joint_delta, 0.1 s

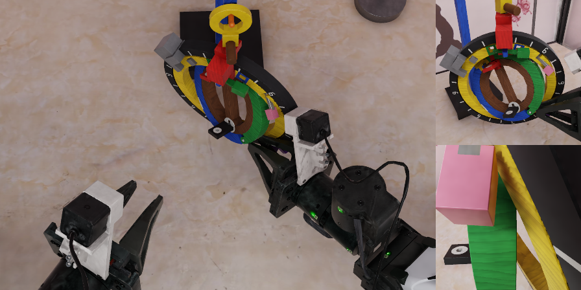R joints 42 72 19 39 -1 17, 272 -64 166, 72 64 -25, 58 -76 -29, 19. L joints -86 42 39 -13 -54 -13, 153 81 305, 85 -50 -16, -50 -86 0, 28. Camera -6 -1 845, 39 0 -92, 0 -100 0

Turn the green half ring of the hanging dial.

R502505514504497500485 L500500500500500500501
